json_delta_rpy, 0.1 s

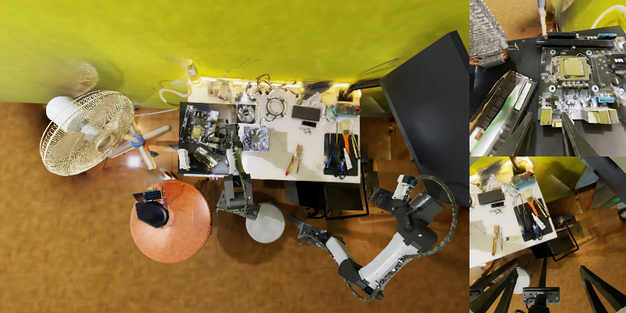R 281 -264 925, 46 1 -89, 2 -100 -1, 93. L 240 465 660, -10 67 -74, 98 17 2, 42. Camera 124 300 1834, 8 3 -100, 37 -93 1

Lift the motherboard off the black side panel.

{"left": {"position": {"x": 0.3, "y": -0.8, "z": 0.1}, "rotation": {"roll": -0.2, "pitch": 0.0, "yaw": 0.1}}}
